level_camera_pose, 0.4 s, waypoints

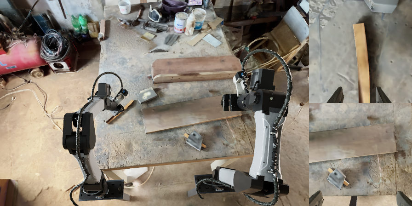R 322 653 378, -3 87 49, 100 0 7, 93. L -214 937 512, 31 88 35, 70 4 -72, 43. Camera 975, -1 87 50, 100 1 0
R581663345497587549600500507093 L447734378531588535570504428043

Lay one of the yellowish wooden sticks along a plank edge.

L446740375531590530570499428043
